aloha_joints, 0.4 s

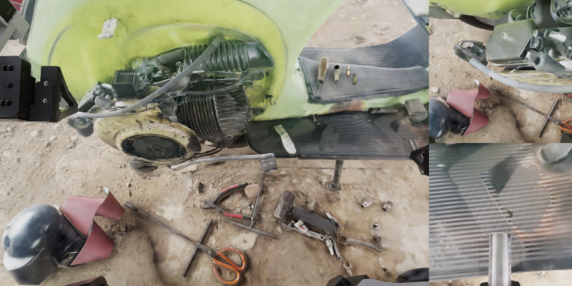R joints -54 95 63 -31 -27 -41, 294 -470 304, 61 -5 -79, -10 -100 -1, 16. L joints 14 76 98 -85 7 11, 268 257 506, 45 0 -89, 1 -100 0, 92. Camera 55 0 755, 52 0 -86, 0 -100 0
[0.237, 1.324, 1.711, -1.485, 0.118, 0.199, 1.00, -0.934, 1.650, 1.094, -0.533, -0.470, -0.721, 0.18]

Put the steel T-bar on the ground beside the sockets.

[0.237, 1.324, 1.711, -1.485, 0.118, 0.199, 1.00, -1.133, 1.627, 1.068, -0.580, -0.586, -0.825, 0.01]
